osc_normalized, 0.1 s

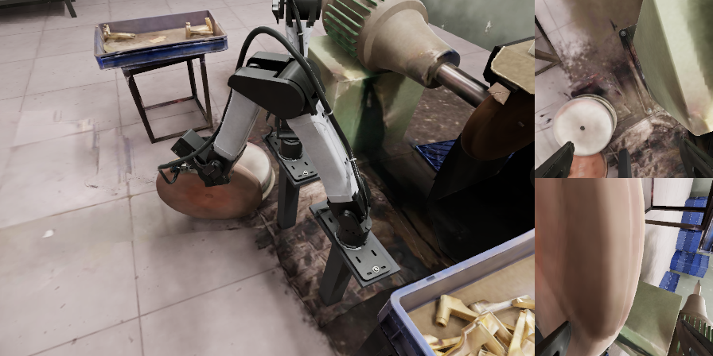R -196 246 337, 24 80 -55, 11 54 83, 92. L 190 534 568, 15 30 -94, 89 -45 0, 92. Camera -323 -420 952, 28 63 -73, 92 -40 0

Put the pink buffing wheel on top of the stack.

[0.013, 0.012, -0.017, -0.076, 0.055, 0.002, -1.00, 0.000, 0.000, 0.000, 0.000, 0.000, 0.000, -1.00]
